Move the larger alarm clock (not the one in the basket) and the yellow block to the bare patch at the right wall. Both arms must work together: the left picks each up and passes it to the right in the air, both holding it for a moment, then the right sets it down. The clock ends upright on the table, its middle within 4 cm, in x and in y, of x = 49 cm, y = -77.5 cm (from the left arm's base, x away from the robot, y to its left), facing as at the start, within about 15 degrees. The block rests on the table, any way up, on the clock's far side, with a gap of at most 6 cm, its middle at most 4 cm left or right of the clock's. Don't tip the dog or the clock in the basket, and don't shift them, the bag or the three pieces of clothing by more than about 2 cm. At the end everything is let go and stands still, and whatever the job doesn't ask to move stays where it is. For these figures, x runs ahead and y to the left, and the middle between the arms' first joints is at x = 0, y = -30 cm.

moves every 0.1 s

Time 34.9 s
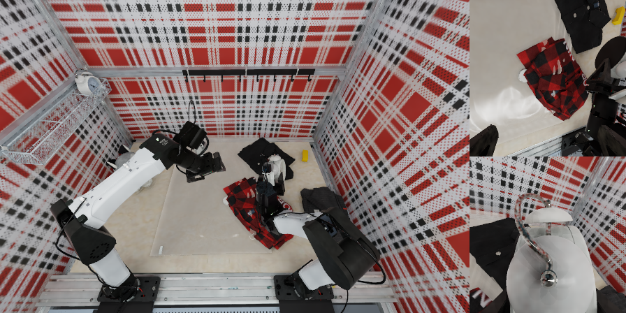C550 R544660360541515590587465467057 L478640345543587524589454505092

R532512518495506502490
R532512520495506502490
R531512523495506502490
R531512524494506503490
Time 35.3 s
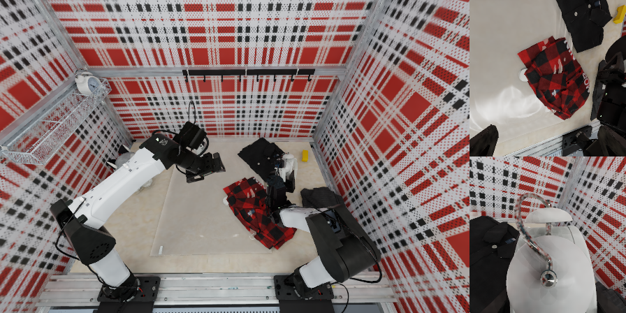C550 R558662364550517585584467457057 L478640345543587524589455505092

R531512524494506503490
R532512524495506503490
R533514523495507503490
R533515523494507503490
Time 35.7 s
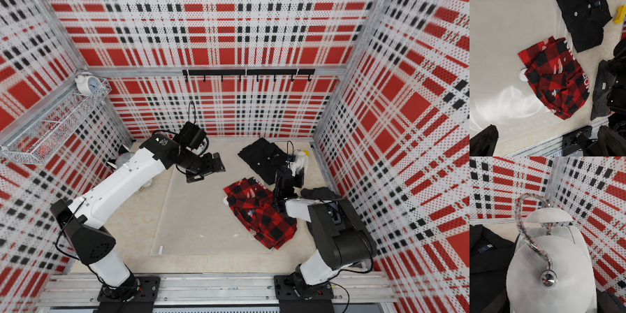C550 R571663369559520578579469448057 L478640345543587524589455505092

R534514523494507504490
R534513524495507504490
R535514523495507504490
R535516523494507504490
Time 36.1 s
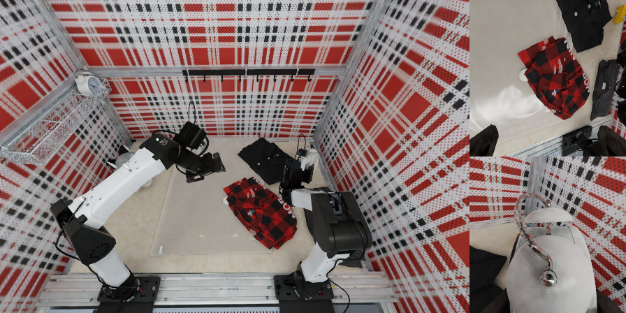C550 R582663374566522572575471440057 L478640345543587524589455505092

R533523521494506504490
R531528520495506504490
R518526515495503503490
R510531512495501502490
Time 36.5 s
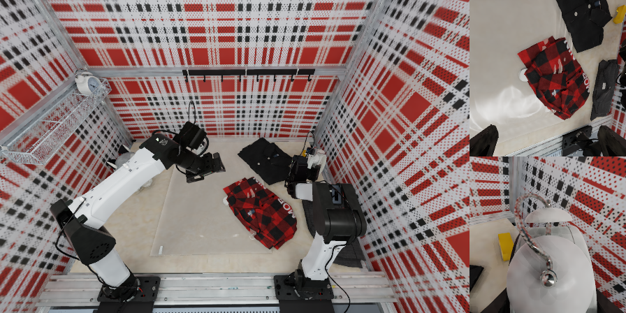C550 R594669378572526564569472434057 L478640345543587524589455505092

R504529510497499502490
R504529511
R502525511
R502520509
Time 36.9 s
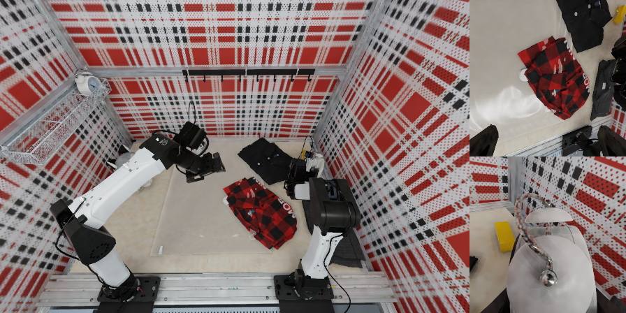C550 R595677379572529563569470434057 L478640345543587524589455505092

R501516508
R500516507
R500516506
R500517505
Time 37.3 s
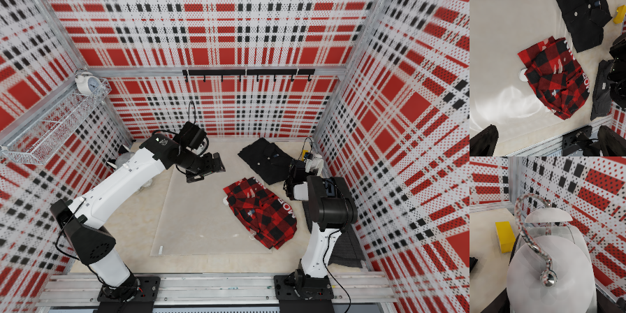C550 R595679379572528564569472434057 L478640345543587524589455505092

R500518504
R500520504
R500519503
R500517503497499501490
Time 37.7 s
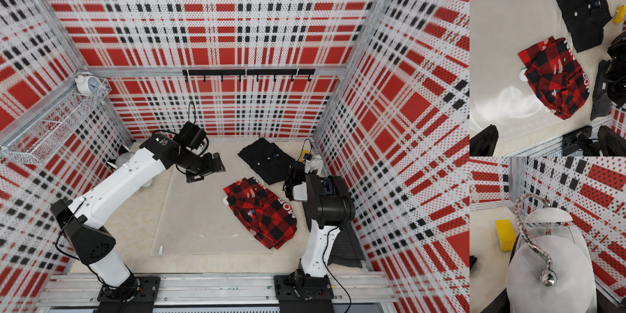C550 R595681380572527564569472434057 L478640345543587524589455505092

R500514503
R500513503
R500513503
R500513503497499500490
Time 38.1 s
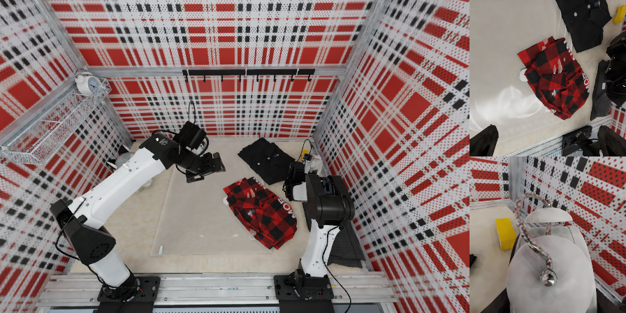C550 R595682380572528564570472434057 L478640345543587524589454505092

R500511503
R500505503
R500505502
R499505500
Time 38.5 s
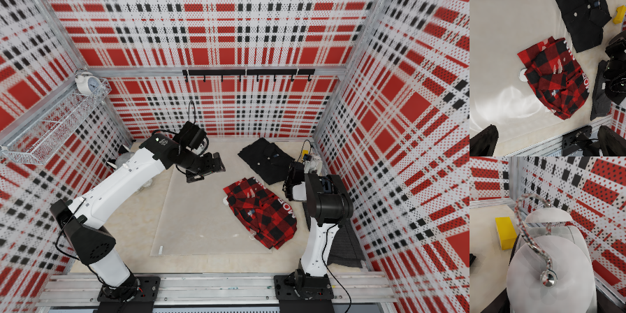C550 R595683381572527564570472434057 L478640345543587524589454505092

R499505500
R499505499
R499505499
R499505499
R499505499
R499505499
R499505499
R499505499
R499506499
R500508498
R500509498
R500511498
